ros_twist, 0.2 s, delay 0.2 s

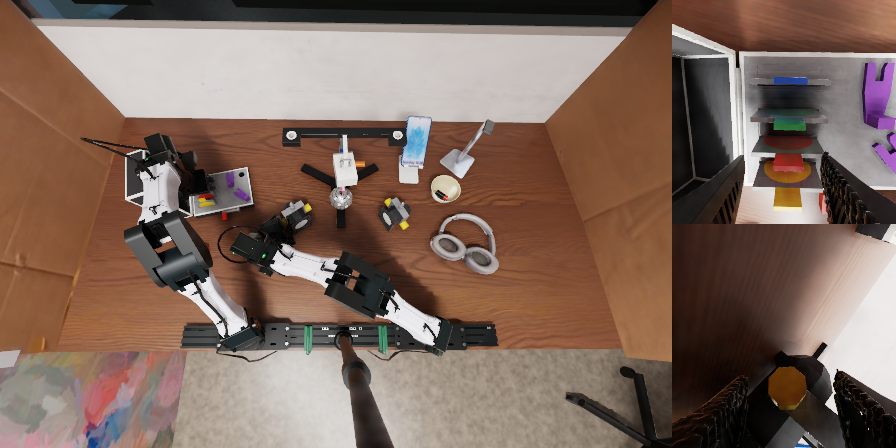R 334 189 38, 80 -7 -60, 57 40 71, 54. L 426 443 86, 25 7 -97, 23 -97 -1, 49. Camera 26 39 902, 33 -2 -94, 0 -100 2

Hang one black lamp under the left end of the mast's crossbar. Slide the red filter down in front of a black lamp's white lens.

right_twist: {linear: {x: 0.002, y: 0.003, z: 0.005}, angular: {x: 0.00, y: 0.00, z: 0.00}}
right_gripper: {position: 0.054}
left_twist: {linear: {x: 0.000, y: 0.000, z: 0.000}, angular: {x: 0.00, y: 0.00, z: 0.00}}
left_gripper: {position: 0.048}
